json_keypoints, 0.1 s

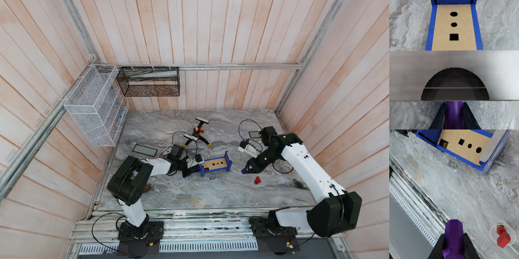R 205 -187 176, -4 47 -88, 59 -70 -40, 22. L 288 39 28, 13 -74 -65, -99 -17 0, 20. Camera -117 59 880, 63 -1 -78, -2 -100 0
{"right": {"points": [210.1, -244.4, 281.9, 193.1, -172.8, 184.8, 217.8, -202.1, 167.9]}, "left": {"points": [271.9, 128.6, 106.9, 267.9, 35.8, 28.3, 307.1, 42.7, 28.3]}}

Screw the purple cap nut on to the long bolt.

{"right": {"points": [211.5, -257.3, 295.7, 202.7, -176.1, 206.6, 225.1, -190.8, 195.7]}, "left": {"points": [271.8, 128.6, 106.9, 274.6, 36.9, 28.4, 300.6, 41.5, 28.5]}}
